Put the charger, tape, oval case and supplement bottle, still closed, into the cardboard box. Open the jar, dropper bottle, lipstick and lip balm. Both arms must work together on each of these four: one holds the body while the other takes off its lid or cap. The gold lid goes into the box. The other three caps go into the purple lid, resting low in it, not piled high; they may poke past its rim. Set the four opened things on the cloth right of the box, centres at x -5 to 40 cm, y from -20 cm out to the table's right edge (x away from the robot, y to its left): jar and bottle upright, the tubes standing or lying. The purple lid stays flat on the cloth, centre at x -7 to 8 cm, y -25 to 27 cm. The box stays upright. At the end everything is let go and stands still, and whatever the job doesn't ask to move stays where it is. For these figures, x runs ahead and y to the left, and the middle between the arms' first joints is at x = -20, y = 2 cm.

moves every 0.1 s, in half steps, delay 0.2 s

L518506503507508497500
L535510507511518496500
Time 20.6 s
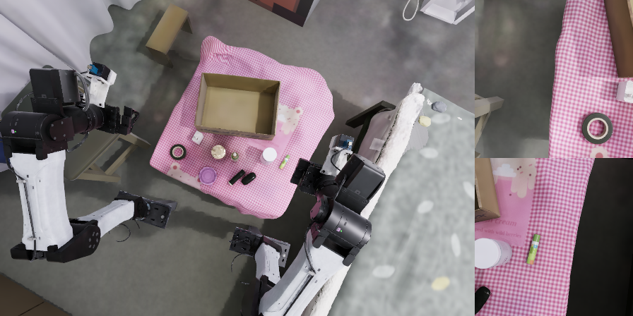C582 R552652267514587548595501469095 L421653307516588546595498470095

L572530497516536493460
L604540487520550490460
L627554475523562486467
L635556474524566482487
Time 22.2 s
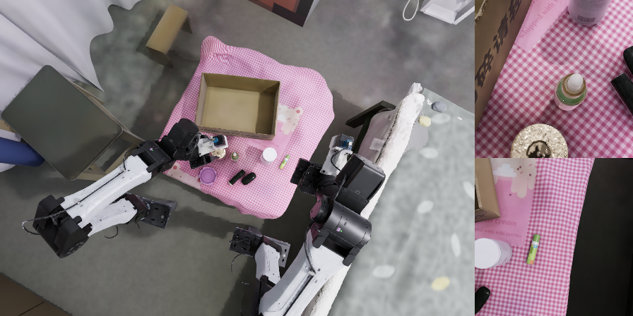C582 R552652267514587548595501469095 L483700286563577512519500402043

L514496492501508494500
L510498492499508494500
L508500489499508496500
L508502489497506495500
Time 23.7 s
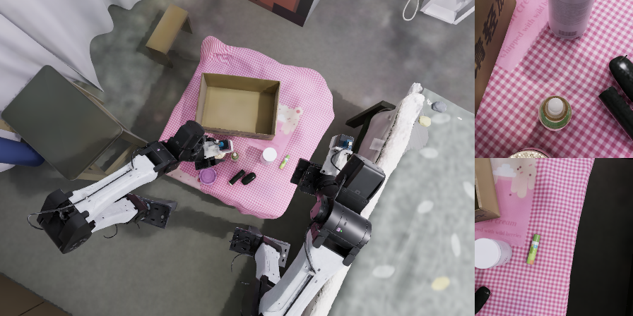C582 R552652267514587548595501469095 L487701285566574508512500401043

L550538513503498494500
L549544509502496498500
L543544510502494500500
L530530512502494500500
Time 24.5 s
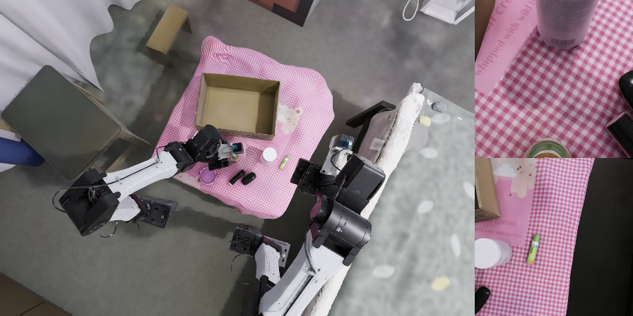C582 R552652267514587548595501469095 L497713284566575505509499400043

L502496509502494500500
L502498509502494500500
L502498509
L503498507
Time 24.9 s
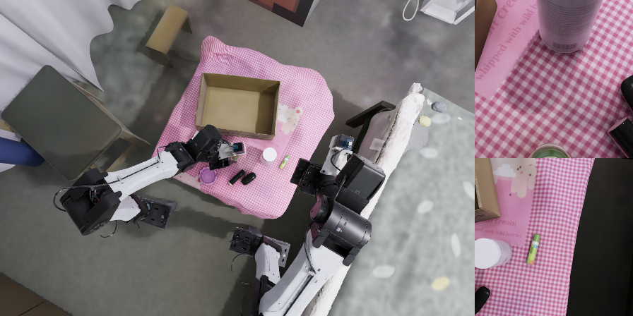C582 R552652267514587548595501469095 L497713285567574506509499400043

L501498506
L501498504
L502498502
L502496502
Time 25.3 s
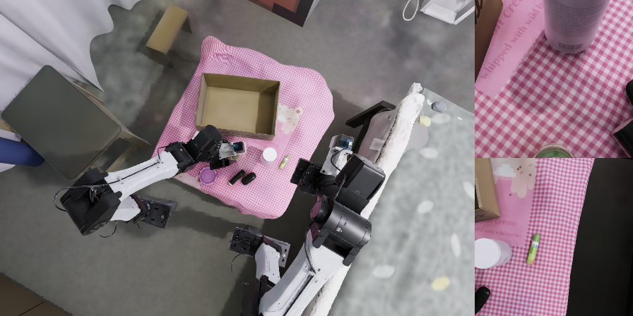C582 R552652267514587548595501469095 L497713285566574507511500401043

hold
hold
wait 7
R482502509508482501500 L502498500500500500460
R466504520516464501500 L502498500500500500460
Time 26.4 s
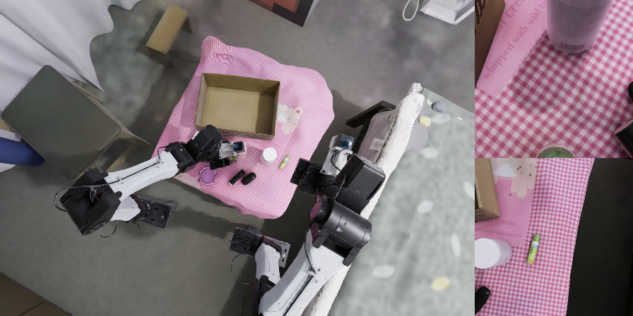C582 R552652267514587548595501469095 L497713286566574508512500401043

R435514520526436503461 L500500500500500500479
R409518520536416503461 L500500500500500500482
R393524517542404504479 L500500500500500500482
R388526514544398504500 L500500498500500502482
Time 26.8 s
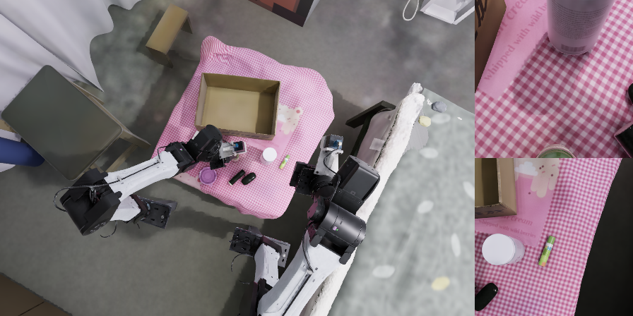C582 R546656268504585553599505485067 L498713286566574508512500401019

R387530516546396505500 L497494493498504502490
R388532514546396506500 L496488487498508502490
R386534509548398507500 L485472463494526497490
R385530507547398509500 L475456440489544492490
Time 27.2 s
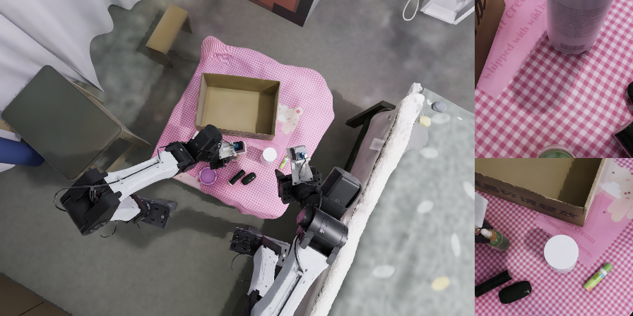C582 R531665268474576560595508531056 L497713286566575507512500401019

R383532505549396509500 L454430418494566479490
R385534503547398511500 L440410409498580467490
R388540499544400512500 L424404408507586461490
R389540495544402514500 L412410402513590462490
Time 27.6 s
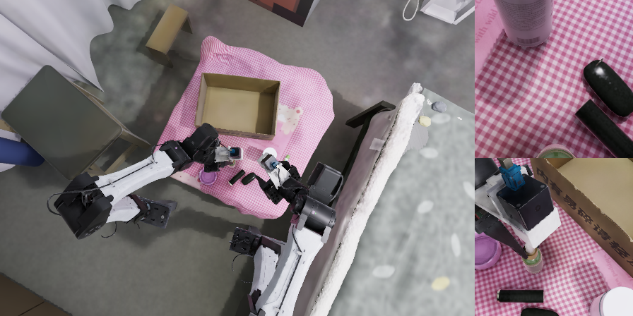C582 R515674269443565551568503573056 L493708279568573493493497400019

R393538494539408518500 L416418415523586466490
R400538491533414518500 L424420429529582467490
R420526491523434519500 L440426450532574469490
R441512491515454515500 L448434464531566473490
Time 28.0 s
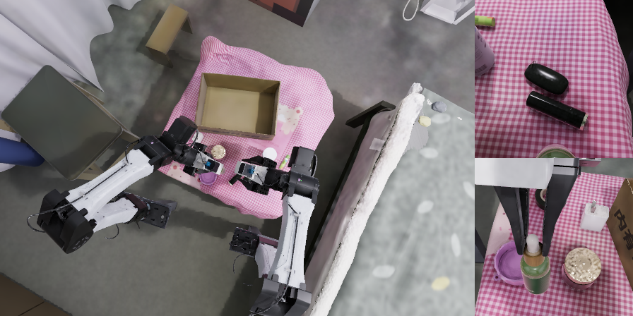C582 R499684270421556525525492596056 L482696271571565473456510411019

R467490494510476514500 L462450473520548481490
R480478496504490513500 L473464479508530487490
R489478496498496512500 L480482476495518493490
R491480494496498511500 L486490477491510496490
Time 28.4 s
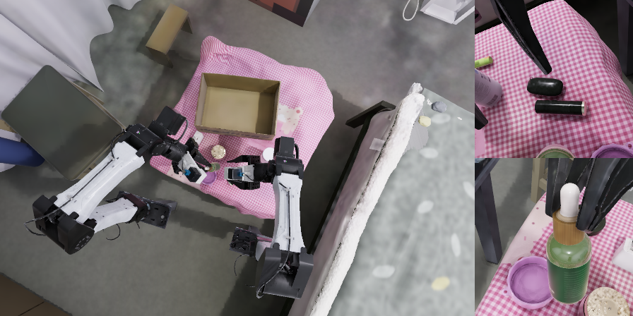C582 R491690269415552510502485599056 L476686271569564467436533431019

R491480494494498511500 L492492478489506496490
R489480492494498511500 L493490480489504496490
R491484492494500509500 L495490483489502496490
R493490493495500507500 L495490483487502495490
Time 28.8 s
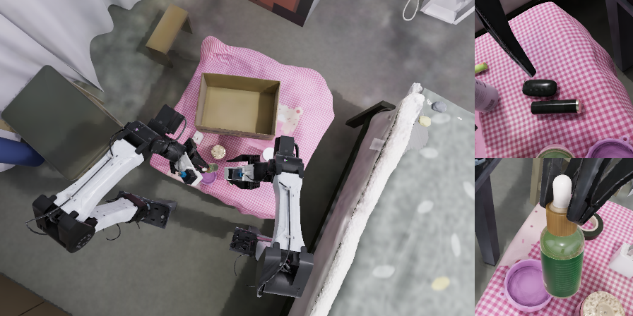C582 R491689269414551509501483599056 L475685270567565464432535435019

R497494495 L496492487489500496490
R498498498 L498494491493500497490
L499496494
hold
